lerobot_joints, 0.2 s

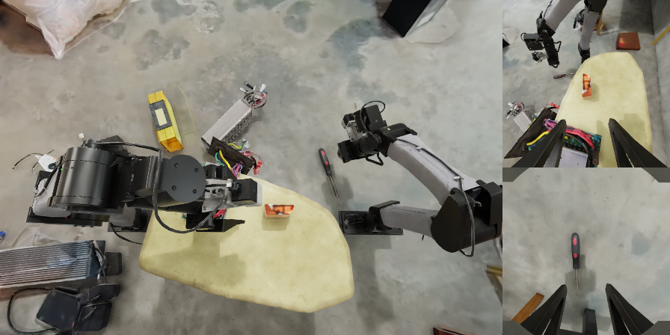R joints 17 75 46 -47 1 2, 237 -325 160, 21 6 -98, 26 -96 0, 58. L joints -91 99 143 -89 1 0, -4 31 516, -1 -71 -71, -100 1 0, 61. Camera -76 2 985, 29 1 -96, 1 -100 -1
{"right_j1.pos": 17.2, "right_j2.pos": 75.4, "right_j3.pos": 45.6, "right_j4.pos": -46.9, "right_j5.pos": 1.3, "right_j6.pos": 1.9, "right_grip.pos": 63, "left_j1.pos": -90.9, "left_j2.pos": 98.7, "left_j3.pos": 142.9, "left_j4.pos": -88.8, "left_j5.pos": 0.5, "left_j6.pos": -0.4, "left_grip.pos": 66}

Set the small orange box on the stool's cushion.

{"right_j1.pos": 17.2, "right_j2.pos": 75.4, "right_j3.pos": 45.6, "right_j4.pos": -46.9, "right_j5.pos": 1.3, "right_j6.pos": 1.9, "right_grip.pos": 64, "left_j1.pos": -90.9, "left_j2.pos": 99.3, "left_j3.pos": 143.6, "left_j4.pos": -89.1, "left_j5.pos": 0.3, "left_j6.pos": -0.4, "left_grip.pos": 66}
